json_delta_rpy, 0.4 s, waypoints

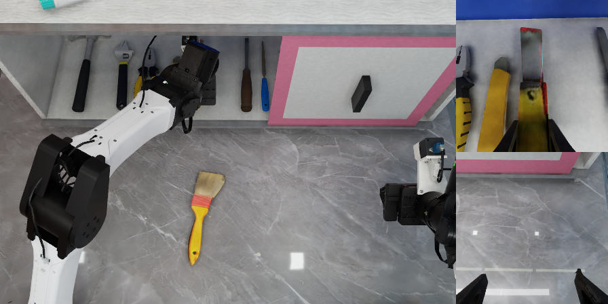R 262 -345 121, 57 0 -82, 0 -100 0, 92. L 530 73 90, 67 -1 -74, -2 -100 0, 32. Camera -1 -9 879, 42 1 -91, 0 -100 -1

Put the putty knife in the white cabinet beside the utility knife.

{"right": {"position": {"x": -0.2, "y": 0.4, "z": -0.3}, "rotation": {"roll": 0.0, "pitch": 0.0, "yaw": -0.3}}, "left": {"position": {"x": 8.0, "y": -2.7, "z": -20.9}, "rotation": {"roll": -0.2, "pitch": 0.3, "yaw": -0.2}, "grip": 0.13}}
